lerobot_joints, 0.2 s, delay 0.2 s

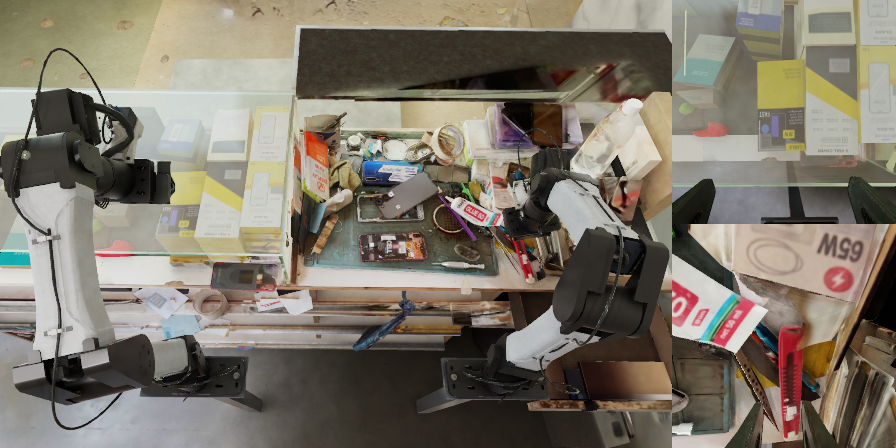R joints -13 94 63 -50 8 -19, 306 -401 64, 12 -16 -98, 9 -98 17, 28. L joints 14 76 97 -85 7 12, 268 354 299, 46 -1 -89, 0 -100 1, 92. Camera -118 25 887, 47 0 -88, 1 -100 1
{"right_j1.pos": -12.5, "right_j2.pos": 94.4, "right_j3.pos": 63.1, "right_j4.pos": -49.6, "right_j5.pos": 7.6, "right_j6.pos": -19.3, "right_grip.pos": 31, "left_j1.pos": 14.0, "left_j2.pos": 76.1, "left_j3.pos": 97.3, "left_j4.pos": -84.6, "left_j5.pos": 6.8, "left_j6.pos": 11.8, "left_grip.pos": 100}

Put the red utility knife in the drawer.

{"right_j1.pos": -12.3, "right_j2.pos": 94.8, "right_j3.pos": 62.3, "right_j4.pos": -45.8, "right_j5.pos": 8.1, "right_j6.pos": -22.4, "right_grip.pos": 32, "left_j1.pos": 14.0, "left_j2.pos": 76.1, "left_j3.pos": 97.3, "left_j4.pos": -84.6, "left_j5.pos": 6.8, "left_j6.pos": 11.8, "left_grip.pos": 100}
